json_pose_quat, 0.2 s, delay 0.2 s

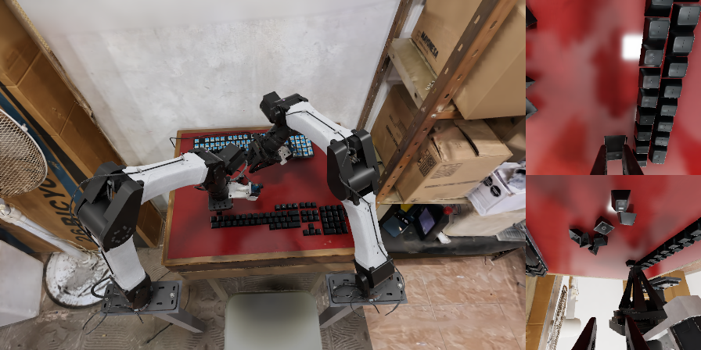R 344 -1 121, -26 62 -74, -93 -37 1, 27. L 256 83 42, 6 -6 -100, -100 -3 -6, 14. Camera -164 -28 853, 54 -1 -84, -4 -100 -1
{"right": {"position": [0.344, -0.001, 0.121], "rotation": [0.197, -0.772, 0.525, 0.299], "gripper": 0.027}, "left": {"position": [0.256, 0.083, 0.042], "rotation": [0.001, -0.717, 0.695, -0.042], "gripper": 0.014}}

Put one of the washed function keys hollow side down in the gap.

{"right": {"position": [0.343, -0.001, 0.121], "gripper": 0.026}, "left": {"position": [0.255, 0.085, 0.042], "rotation": [0.002, -0.717, 0.696, -0.038], "gripper": 0.011}}
